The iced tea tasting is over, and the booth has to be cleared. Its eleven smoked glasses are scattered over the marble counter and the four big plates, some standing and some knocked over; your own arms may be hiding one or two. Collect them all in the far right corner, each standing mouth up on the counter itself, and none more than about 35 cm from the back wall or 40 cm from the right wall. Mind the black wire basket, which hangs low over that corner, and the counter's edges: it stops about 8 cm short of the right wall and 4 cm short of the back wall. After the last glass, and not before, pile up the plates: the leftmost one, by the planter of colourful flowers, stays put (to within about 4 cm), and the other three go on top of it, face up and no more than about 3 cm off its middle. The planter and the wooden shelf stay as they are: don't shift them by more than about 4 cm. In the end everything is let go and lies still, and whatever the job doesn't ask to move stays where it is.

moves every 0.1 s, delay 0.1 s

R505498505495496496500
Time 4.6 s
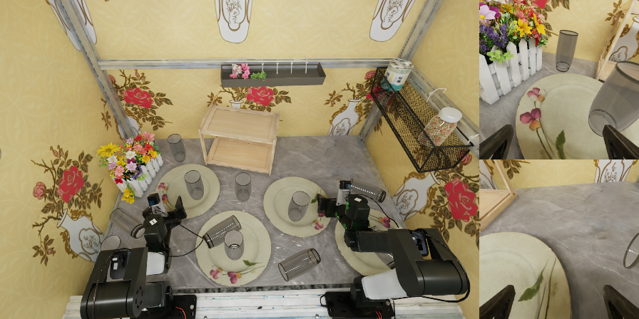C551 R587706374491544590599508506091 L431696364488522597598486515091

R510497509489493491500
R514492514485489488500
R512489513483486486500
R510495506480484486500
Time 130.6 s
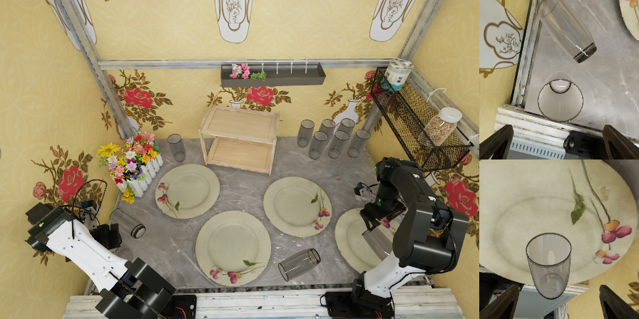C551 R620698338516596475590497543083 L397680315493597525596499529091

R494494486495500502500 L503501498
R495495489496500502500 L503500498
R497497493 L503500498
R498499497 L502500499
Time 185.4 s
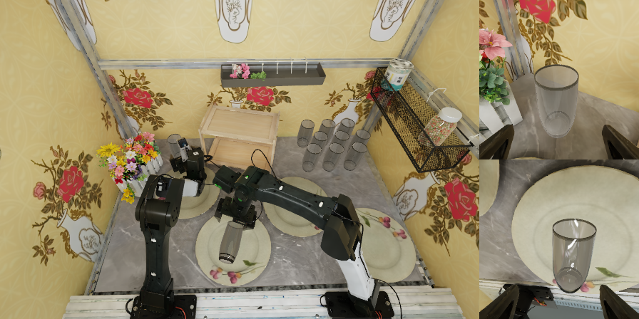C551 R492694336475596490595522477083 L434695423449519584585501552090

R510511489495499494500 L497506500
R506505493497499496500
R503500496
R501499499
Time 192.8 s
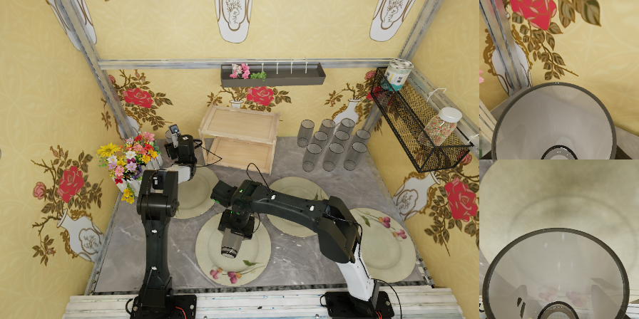C551 R494706332482598490596515478066 L423693438448520583585503553066

R531492520508500497490 L512487484499504498490
R530482523511499499490 L515484482500504497490
R531478523513498500490 L515488479498504497490
R538480525514498499490 L515493473496504497490
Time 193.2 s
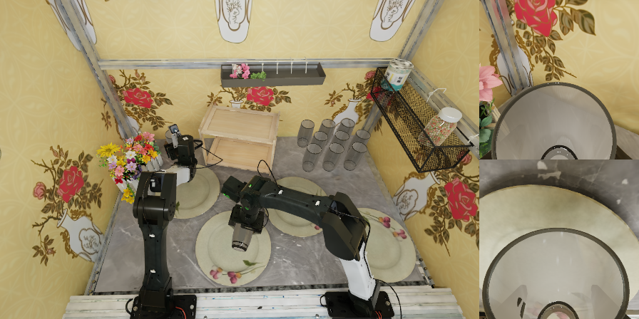C551 R504706338486599495597513478066 L426687433449520584586501551066

R530483521512499499490 L512497480496503497490
R531485524513499498490 L513498479496502497490
R532486525513499498490 L515501477495502497490
R539485527514499497490 L516504471493501498490
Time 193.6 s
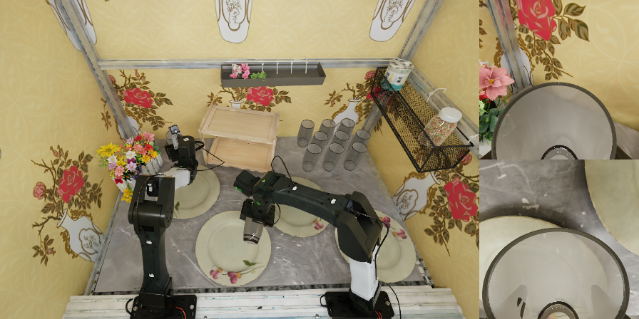C551 R514703344488599503597512479066 L430683428452521585587499550066

R531485523512499498490 L513504477494500498490
R531484525514499498490 L512503477495499499490
R532485525515498497490 L513505475494498499490
R539485526516499496490 L515508470493497500490
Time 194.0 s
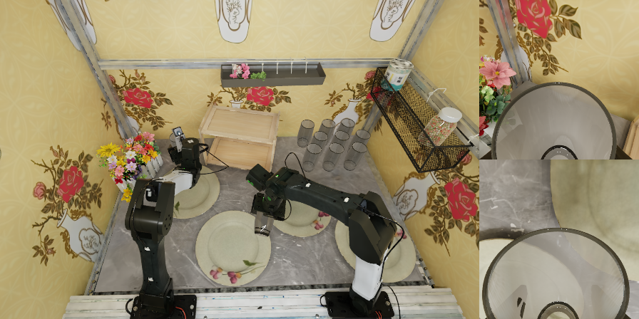C551 R523702350490599511597512480066 L434681422452524585587499549066

R531485522513499497490 L511508476494497500490
R532484525515500497490 L513507478495498500490
R533485526516499497490 L514509478495497500490
R540485528517499496490 L516510474494497500490
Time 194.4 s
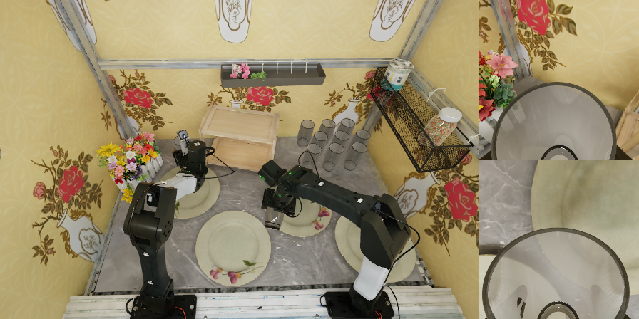C551 R533700356493598520598511481066 L440681417452525584587500550066

R532485524514500496490 L511510478494497501490
R531483526516500496490 L515509480495498501490
R532484526517499496490 L516510481495497501490
R539484527518499496490 L520511479495497502490
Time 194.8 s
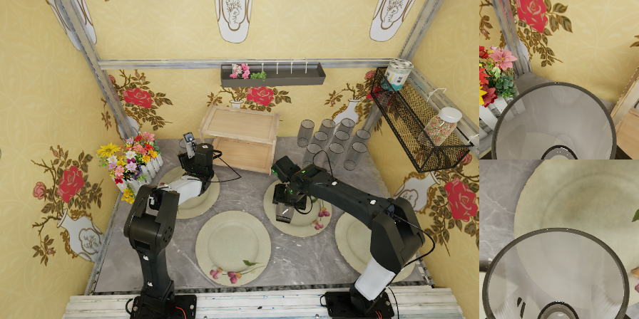C551 R543698361495596528598510482066 L447680413451525584587500550066

R532484524516500496490 L513511482495497502490
R531482527517501496490 L514510482495498502490
R532481528518500495490 L515510481495498502490
R538482529519500495490 L517510479495497502490
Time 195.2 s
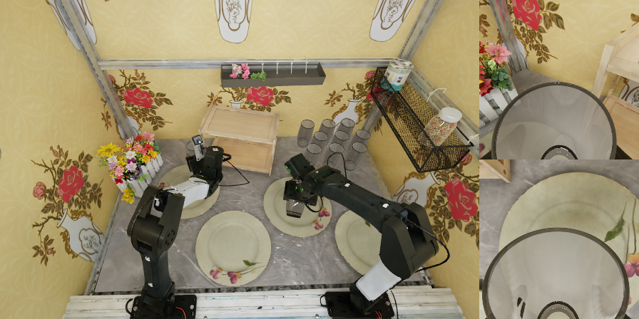C551 R553697367498593537598509483066 L454681410452526584587501550066

R533482525517501495490 L511509482496497502490
R532480527518501495490 L514509482496499503490
R533479529520500495490 L515509482497499503490
R538479531521500495490 L517510480496499503490
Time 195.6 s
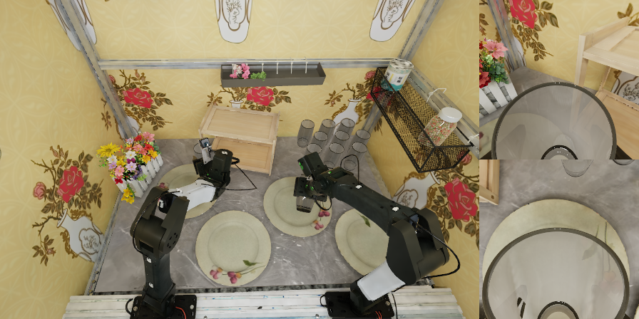C551 R563696372501589546598507484066 L461681407452525584587501549066

R532479526519501495490 L511510483496498503490
R531477528520501495490 L513510482496499503490
R533476529522501494490 L514510482497499504490
R539475531523501494490 L517511480497499504490
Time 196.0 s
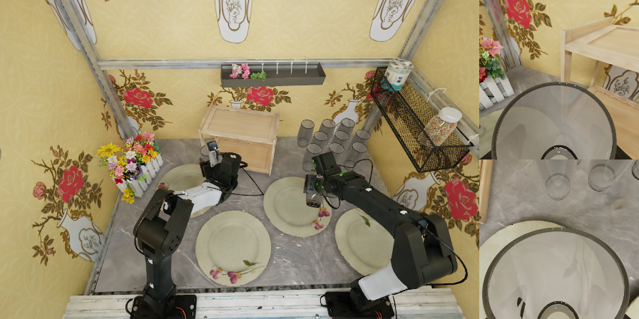C551 R573695377505583555599505484066 L468681404454524585588501547066

R532476527520502495490 L510512483496499504490
R530474529522501494490 L513513482496500504490
R531473530524500494490 L513515482496500504490
R539473531525501493490 L516516480496500505490
